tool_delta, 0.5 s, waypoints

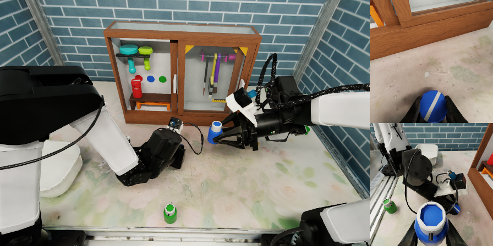R 94 349 339, -95 33 1, 2 0 100, 34. L -10 500 424, 34 50 80, 92 -1 -39, 33. Camera 522, 2 68 74, 100 -3 0

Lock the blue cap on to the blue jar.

R500500500500500500466 L521490471495495506467
